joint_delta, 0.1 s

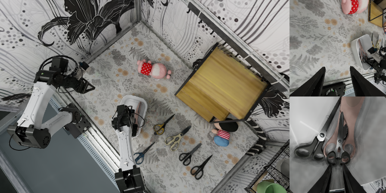R joints 60 128 101 -75 1 22, 189 20 44, -9 -19 -98, 62 -78 9, 28. L joints 40 63 51 -69 33 23, 198 354 163, 45 -32 -83, 14 -90 42, 58. Camera 272 -18 997, 13 14 -98, 74 -68 0

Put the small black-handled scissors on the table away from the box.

R498517463549507504499 L500500500500500500501
